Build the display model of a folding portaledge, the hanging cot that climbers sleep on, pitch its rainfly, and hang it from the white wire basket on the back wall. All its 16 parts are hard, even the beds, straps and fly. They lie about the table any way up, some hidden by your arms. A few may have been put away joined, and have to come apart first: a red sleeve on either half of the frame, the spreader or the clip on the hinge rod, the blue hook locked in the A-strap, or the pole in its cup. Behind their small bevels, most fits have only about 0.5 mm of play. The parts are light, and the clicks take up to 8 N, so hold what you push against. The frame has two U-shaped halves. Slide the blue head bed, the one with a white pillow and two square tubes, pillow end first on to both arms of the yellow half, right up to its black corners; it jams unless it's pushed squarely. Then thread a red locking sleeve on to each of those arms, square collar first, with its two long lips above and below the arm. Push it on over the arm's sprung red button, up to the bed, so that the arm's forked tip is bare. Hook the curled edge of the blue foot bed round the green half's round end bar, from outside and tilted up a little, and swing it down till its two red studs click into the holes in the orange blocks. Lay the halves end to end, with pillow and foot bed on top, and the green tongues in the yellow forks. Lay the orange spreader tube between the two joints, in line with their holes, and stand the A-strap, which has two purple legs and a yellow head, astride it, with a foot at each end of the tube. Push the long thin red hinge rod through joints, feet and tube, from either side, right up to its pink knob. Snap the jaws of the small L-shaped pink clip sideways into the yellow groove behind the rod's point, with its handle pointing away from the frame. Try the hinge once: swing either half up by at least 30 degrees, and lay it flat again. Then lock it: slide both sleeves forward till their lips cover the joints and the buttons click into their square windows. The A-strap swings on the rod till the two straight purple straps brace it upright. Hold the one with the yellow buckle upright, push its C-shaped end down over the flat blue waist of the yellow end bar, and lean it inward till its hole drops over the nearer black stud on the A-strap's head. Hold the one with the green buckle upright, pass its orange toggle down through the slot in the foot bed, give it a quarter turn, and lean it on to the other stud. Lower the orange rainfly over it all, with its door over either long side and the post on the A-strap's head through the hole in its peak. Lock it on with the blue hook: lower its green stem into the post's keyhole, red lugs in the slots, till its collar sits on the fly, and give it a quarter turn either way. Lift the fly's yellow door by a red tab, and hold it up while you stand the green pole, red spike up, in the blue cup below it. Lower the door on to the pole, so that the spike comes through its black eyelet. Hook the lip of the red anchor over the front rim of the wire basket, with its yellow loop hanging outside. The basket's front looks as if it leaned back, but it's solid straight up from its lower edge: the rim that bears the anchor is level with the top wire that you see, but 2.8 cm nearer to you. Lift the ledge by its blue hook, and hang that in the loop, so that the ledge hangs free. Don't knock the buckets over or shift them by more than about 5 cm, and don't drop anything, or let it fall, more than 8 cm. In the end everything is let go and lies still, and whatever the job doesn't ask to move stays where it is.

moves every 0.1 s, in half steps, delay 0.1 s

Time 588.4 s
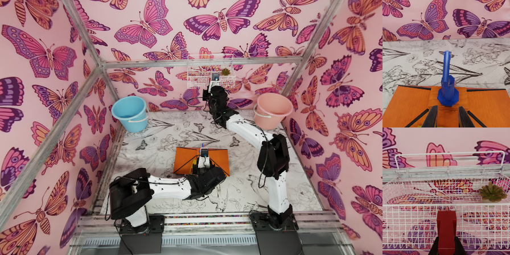C551 R525624424498500600600502502012 L512674350501524597600499499020

R502500502502502500520 L500500500500500500516
R502500502502502500520 L500500500500500500516
R502498500502502500516 L500500500500500500509
R491494496
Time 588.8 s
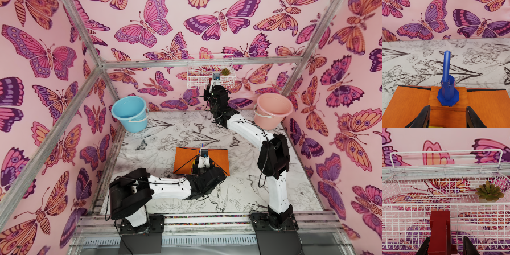C551 R527625425499501600600502501030 L512674350501524597600499499036

R491494496
R491494496
R491494496 L499504516500504498500
R491494496 L500510533500510498500
R489496473 L499512541500510498500
R486496458 L498520537500510500500
